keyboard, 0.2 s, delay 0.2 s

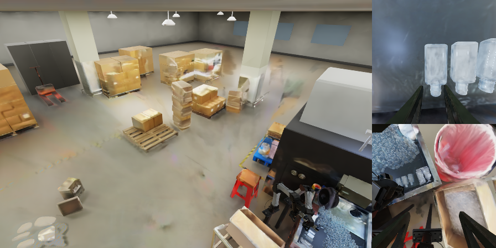R 1125 1768 973, 19 88 -43, -91 -1 -42, 92. L 1368 2059 1028, 24 94 -25, -75 1 -66, 40. Camera 2077, 0 54 84, 100 0 0

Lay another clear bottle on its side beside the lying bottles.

L> a2 r12
